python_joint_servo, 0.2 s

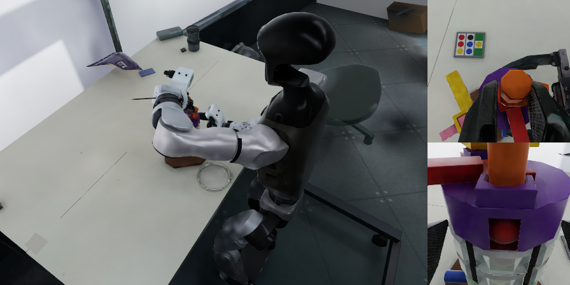R joints -8 -12 46 -19 12 13 -36, 292 11 147, 96 26 -9, 26 -96 -2, 83. L joints -118 65 -105 -9 -89 25 -30, 296 8 244, 17 -68 -72, -98 -21 -3, 19. Camera -109 506 825, 34 -54 -77, -84 -53 0
right.servo_j([-0.136, -0.215, 0.803, -0.331, 0.203, 0.232, -0.634])
right.gripper.move(0.083)
left.servo_j([-2.054, 1.128, -1.830, -0.151, -1.558, 0.440, -0.524])
left.gripper.move(0.019)

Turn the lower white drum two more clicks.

right.servo_j([-0.127, -0.220, 0.807, -0.268, 0.195, 0.157, -0.618])
right.gripper.move(0.084)
left.gripper.move(0.007)
